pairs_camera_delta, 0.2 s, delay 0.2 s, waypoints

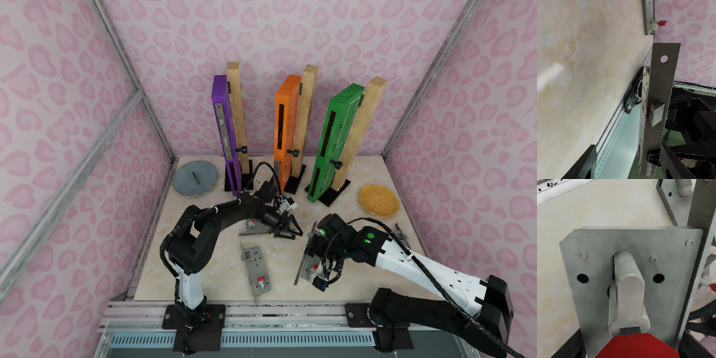R 157 263 753, -39 45 81, -84 -54 -11, 68. L 99 200 802, 82 56 11, 41 -45 -79, 50. Camera 883, 0 -63 -78

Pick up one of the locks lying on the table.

R: position x=+0 y=+1 z=+0 rotation rx=+0.4 ry=+0.2 rz=-0.2 grip=-41 | L: position x=+20 y=-2 z=-11 rotation rx=+0.4 ry=+0.0 rz=-0.3 grip=+1
